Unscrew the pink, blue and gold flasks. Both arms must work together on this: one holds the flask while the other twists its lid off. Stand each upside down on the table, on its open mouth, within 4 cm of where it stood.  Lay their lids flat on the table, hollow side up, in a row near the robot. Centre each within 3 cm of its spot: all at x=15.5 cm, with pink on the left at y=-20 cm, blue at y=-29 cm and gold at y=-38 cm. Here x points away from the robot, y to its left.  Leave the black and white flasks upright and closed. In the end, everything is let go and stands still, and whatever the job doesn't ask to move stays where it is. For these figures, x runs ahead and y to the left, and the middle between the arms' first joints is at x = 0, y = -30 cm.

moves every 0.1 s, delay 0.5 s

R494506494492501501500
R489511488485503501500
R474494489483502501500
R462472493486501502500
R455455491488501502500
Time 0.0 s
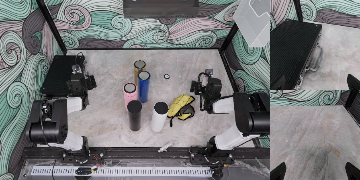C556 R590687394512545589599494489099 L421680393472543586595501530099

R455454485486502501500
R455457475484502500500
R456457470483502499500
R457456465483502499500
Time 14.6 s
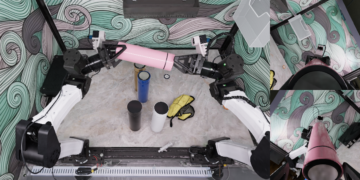C556 R530608361403486522503578563088 L487606370593483534500411454065

hold
hold
hold
hold
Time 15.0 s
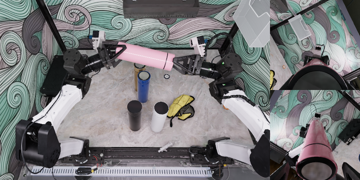C556 R530610362403488521503580560088 L487606370593483534500411454065

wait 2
R496500501500501500500
R491498501
R489497502501503500500
R487496504501504500500
R491495505502504500492
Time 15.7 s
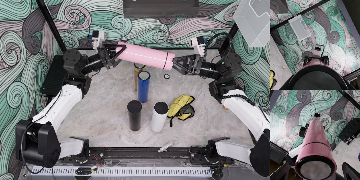C556 R530611362403488521503580560088 L487606370592483534500411454065

R495493505503504500492
R498492504503503500462
R498491503503503500466
R498493502503502500482
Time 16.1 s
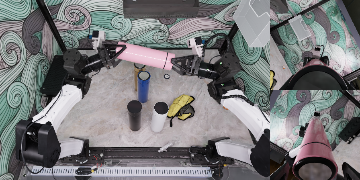C556 R527611362403489521503581558088 L487606370592483534500411454065

R498493502503502500483 L500498499
R499495500511502499484 L500498499
R500498499519503497484
R501499499542505493490
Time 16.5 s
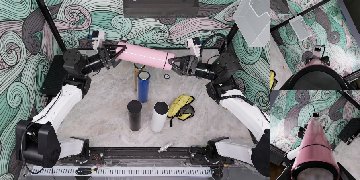C556 R527612362403489522504581558064 L487607371592483535501411455065

R501499499561508488490
R501499499577510485490
R502499499583511484490
R502500499585511483490
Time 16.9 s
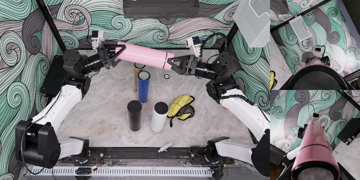C556 R526611362403490522506579561064 L487606370592483535501411454065

R502500498585510483490
R503500498577509485490
R505500497568508486490
R511501496551505490490
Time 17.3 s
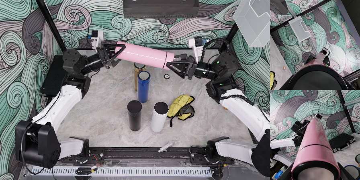C556 R526610362403489523518529594064 L487606370592482535501411454065

R516502493537503493490
R524503491523501496490
R527503489513500498490
R523503488507499499490
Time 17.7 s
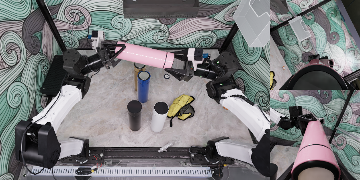C556 R526611361403488522525454585064 L487606370592482535500411454065

R518502488504498499490
R510503488501496499490 L499508501502500508490
R505504489498496500490 L497516502503500514490
R502505491497496500490 L493513500507500519490
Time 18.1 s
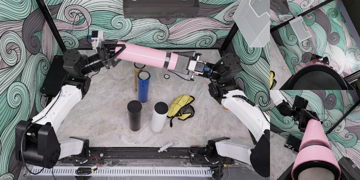C556 R532612360403487523525430567064 L487606371592483536501411455065

R502506492496497500490 L488508497510500521490
R502505493496497500490 L485502493513501522490
R502505493496498500490 L486501487514502522490
R502504495497498500490 L488504482514504522490
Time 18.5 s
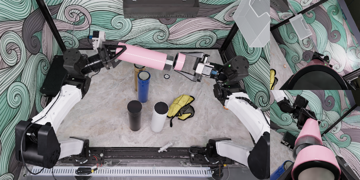C556 R536611359404486523525426562064 L488608370594488533505412453065

R501502496 L488508480513505522490
L488511479513506522490
L488514478513507522490
L489519479512508523490
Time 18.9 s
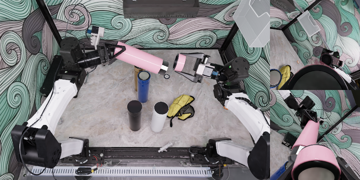C556 R536612358403486522525427564064 L484607371594503533522421443065

L489523480511509524490
L489526482512510526490
L488528483513511527490
L490532486513514528490
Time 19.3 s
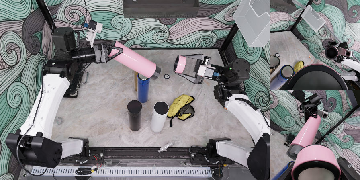C556 R536612357403487520524428565064 L481604366593517532536440429065

L492534488513516528490
L497539490512519527490
L500543491510521526490
L506547492509525525490
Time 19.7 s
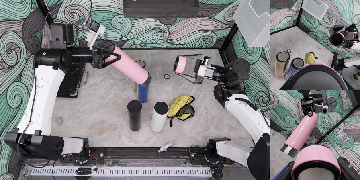C556 R536612357403487520524428565064 L478607362589535529542462417065

L509550495508527524490
L513555496507529523490
L515558496507529521490
L517560496505526517490
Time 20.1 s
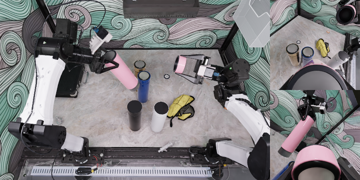C556 R536612357403487520524428565064 L477616362581555523535487407065

L519564495503523514490
L513565494500516509490
L507563494498509505490
L499551492496504503490
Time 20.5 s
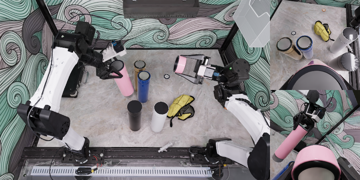C556 R536612357403487520524428565064 L482631363570571507509502400065

L497537491495502501490
L498518493497501500490
L498509493497500499490
L499504492497500499490
